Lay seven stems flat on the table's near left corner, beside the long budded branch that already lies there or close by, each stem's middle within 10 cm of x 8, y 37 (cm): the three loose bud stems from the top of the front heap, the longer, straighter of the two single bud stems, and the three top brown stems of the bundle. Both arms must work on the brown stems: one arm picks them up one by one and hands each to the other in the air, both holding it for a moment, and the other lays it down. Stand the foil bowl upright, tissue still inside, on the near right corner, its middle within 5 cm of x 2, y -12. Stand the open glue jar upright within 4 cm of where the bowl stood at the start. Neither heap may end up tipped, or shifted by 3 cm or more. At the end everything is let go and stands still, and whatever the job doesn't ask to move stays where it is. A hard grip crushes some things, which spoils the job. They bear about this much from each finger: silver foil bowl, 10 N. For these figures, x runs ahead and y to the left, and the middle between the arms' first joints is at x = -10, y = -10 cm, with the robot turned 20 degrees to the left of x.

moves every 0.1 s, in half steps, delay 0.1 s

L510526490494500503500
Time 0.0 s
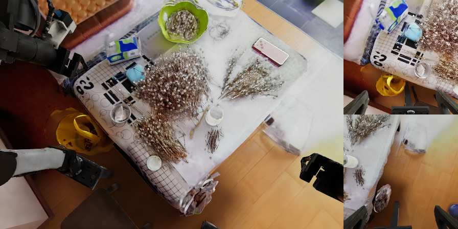C570 R590621260522588541588500452093 L428623339519591538589501455093

L521554482489502506500
L523552480489502506500
L522550478491500506500
L523548480493496505500
L530562474489498506500
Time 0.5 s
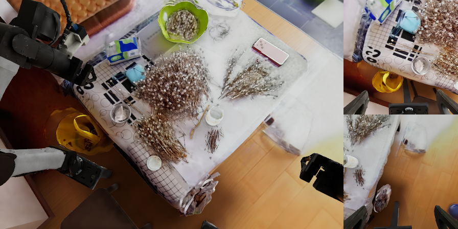C570 R590621260522588541588500452093 L432635335515595528588500452093

L521542482493496505500
L520542484493496505500
L521550484493496505500
L528570475487498508500
L521552480491496506500
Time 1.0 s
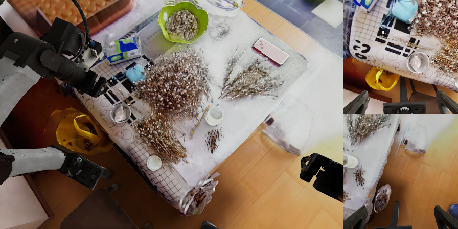C570 R590621260522588541588500452093 L438648330511598519587500451093

L521550484491496506500
L524558486489496506500
L530576476483498509500
L521558482487496508500
L521556484489496508500
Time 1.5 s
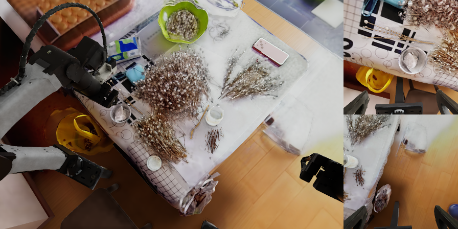C570 R590621260522588541588500452093 L443660325506599510586500450093

L522554488491496506500
L521562484489498508500
L519558482489496506500
L512536490492496503500
L509528494494496503500
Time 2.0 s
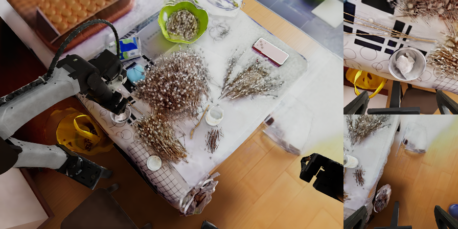C570 R590621260522588541588500452093 L447670323503600505587500450093

L508526499492498503500
L507530495491498506500
L507528493491500506500
L504524489493500505500
L502522489492500503500
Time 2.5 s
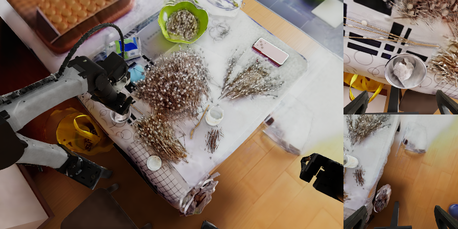C570 R590621260522588541588500452093 L449674324501600503587500451093

L502522489491500504500
L502522489491500504500
L500518490492500503500
L500512488492498503500
L498508488494498503500
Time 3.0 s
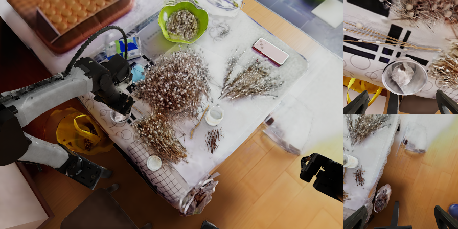C570 R590621260523588541588500452093 L449677325501600502587500450093

L498506486492500503500
L498506486494500503500
L498506486492500503500
L498506486492500503500
L497504484492500503500
L498504486494500503500
L498504486494500503500
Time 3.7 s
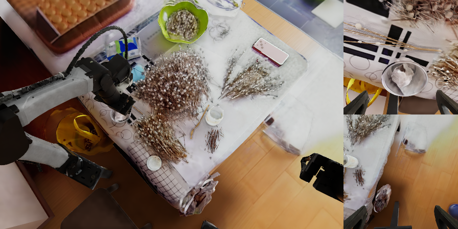C570 R590621260523588541588500452093 L450678325501600502587500451093

L498504486494500503500
L497504484494500503500
L495504485494500503500
L496504487494500503500
L496502489494498503500
L496502489494498503500
L496502489494498503500
L496502489494500503500
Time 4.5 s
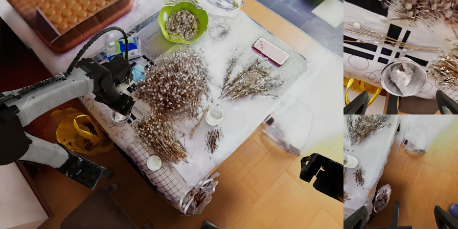C570 R590621260523588541588500452093 L450678325501600502587500451093

L496502489494500503500
L496502489494500503500
L496502489494500503500
L496502489494500503500
L496502489494500503500
L496502489494500503500
L496500491
L497500494
hold
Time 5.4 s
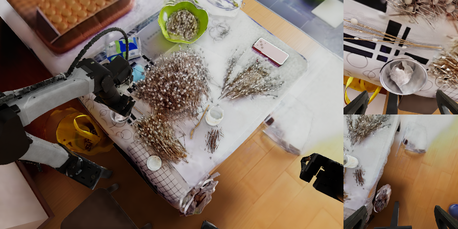C570 R590621260523588541588500452093 L449678324499600500587500451093

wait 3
L502502498
L504504497
L504510497
L504516497
L502520498
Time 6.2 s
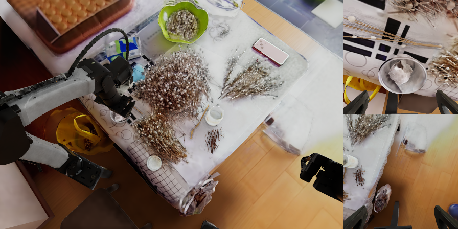C570 R590621260523588541588500452093 L449679323499600499587500451093

L502522502
L505522503
L505522505
L505522505
L507520507
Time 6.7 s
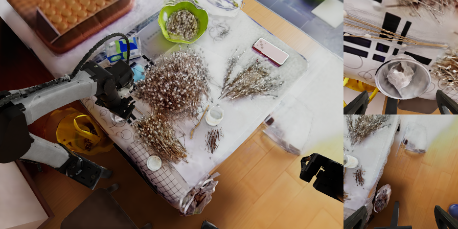C570 R590621260523588541588500452093 L449683322498600498587501451093

L507520507
L507520507
L505522505
L505522505
L505522505
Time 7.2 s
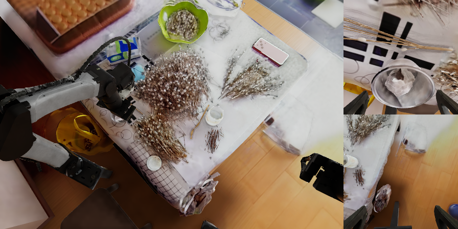C570 R590621260523588541588500452093 L449686322498600498587501451093

L505520505
L505514505
L505510505
L505506505
L505504505
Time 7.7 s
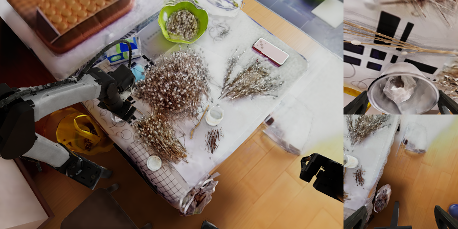C570 R590621260523588541588500452093 L449688322498600498587501451093

L503504504
L503504504
L503504504
L503504504
L503504504
L502504502
hold
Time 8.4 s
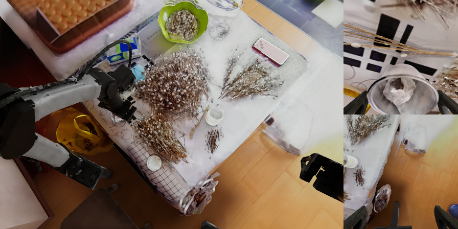C570 R590621260523588541588500452093 L449688323499600499587500451093

hold
hold
hold
L500500500500500500491
L500500500500500500491
L500500500500500500495
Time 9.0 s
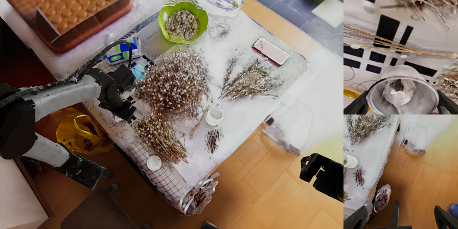C570 R590621260523588541588500452093 L450689323499600499587500451085

hold
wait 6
L500468500500502500495
L500436500500506500495
L505412495500522500495
L510398490502536498509
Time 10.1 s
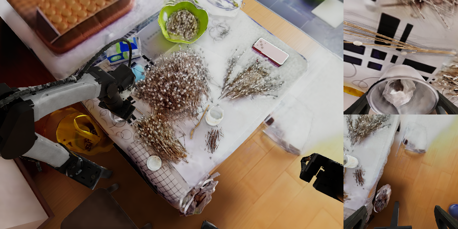C570 R590621260523588541588500452093 L450684323499600498586500449084

L522412462502548498500
L529432438500552500500
L522456441498540502500
L526468442498536502500
L535474445500532500500
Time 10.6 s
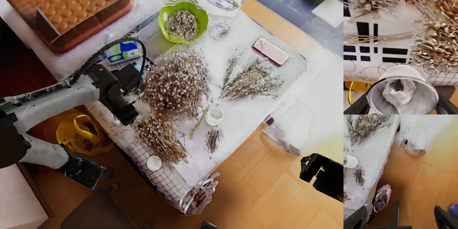C570 R590621260523588541588500452093 L456675315498600498570500429085

L541474444504532497500
L548474439503536495500
L548476441503534495500
L544476449503530495500
L545476447503530495500
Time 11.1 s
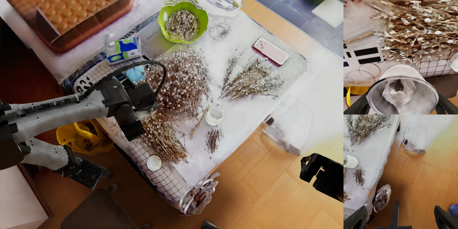C570 R590621260523588541588500452093 L466674301497600499549500413085

L547480445501532496500
L543486447502530498500
L545488445500530498500
L547490443500532500500
L547488447502530498500
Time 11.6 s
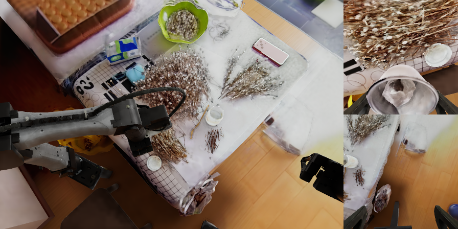C570 R590621260523588541588500452093 L475673289498600499529500404085

L549488442502532498500
L549488442502534498500
L548486449500532498500
L549488446500534498500
L549488442500536500500
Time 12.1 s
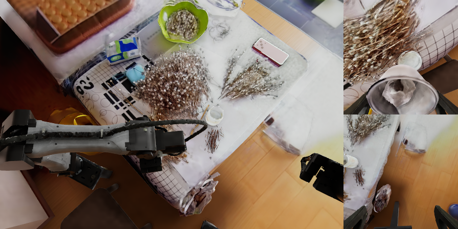C570 R590621260523588541588500452093 L485673276499600500508500400085

L543488446500534500500
L544490441500536500500
L544492441500538500500
L539492448500534500500
L538506451500538500500
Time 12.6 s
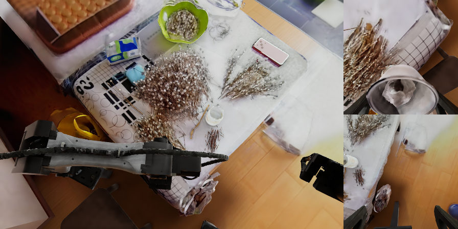C570 R590621260523588541588500452093 L495674263499600500484500401085

L536518453500544502500
L530536462500546500500
L526544473500544500500
L520542484499538496500
L517530493499528496500
